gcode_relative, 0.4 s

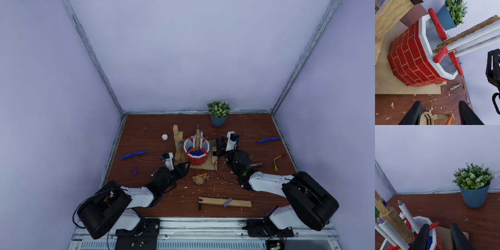R 367 -98 207, 94 34 -3, 32 -91 -27, 30. L 267 81 112, 73 -63 -28, -15 -54 83, 50. Camera -104 50 895, 64 3 -77, 1 -100 -3

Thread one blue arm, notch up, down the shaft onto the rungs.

T1 G91 G1 X16.7 Y-32.8 Z-8.2 A0.1 B8.0 C-11.1 S31.6
T2 G91 G1 X0.0 Y0.0 Z0.0 A0.0 B0.0 C0.0 S50.0
